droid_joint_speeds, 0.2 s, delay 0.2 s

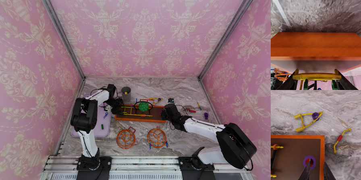R joints 35 80 34 0 18 31, 314 -157 82, 70 9 -71, -2 -99 -15, 24. L joints -10 111 75 -49 31 -98, 343 157 61, -2 -51 -86, 100 -6 1, 65. Camera -120 58 882, 63 0 -78, 0 -100 0

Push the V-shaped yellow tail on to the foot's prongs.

[-0.07, 0.89, 0.97, -0.24, -0.19, -0.07, 0.74, 0.00, 0.00, 0.00, 0.00, 0.00, 0.00, 0.35]
